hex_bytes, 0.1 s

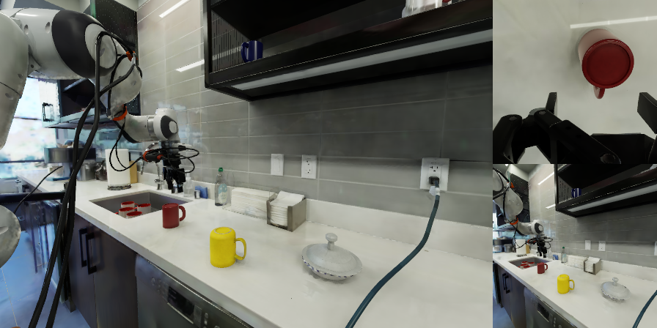R -311 198 857, 6 100 5, -74 1 67, 82. Camera 359, 0 9 100, 100 0 0

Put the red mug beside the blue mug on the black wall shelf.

81481E83480782A7FD11B
